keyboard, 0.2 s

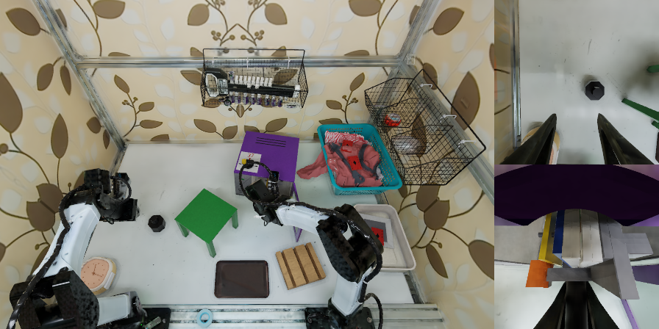R 82 840 512, 14 72 68, 98 -1 -20, 20. L -401 760 416, 0 92 38, 100 -1 2, 55. Camera 907, -1 78 63, 100 1 0

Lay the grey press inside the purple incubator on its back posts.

R> r2 w1 z34
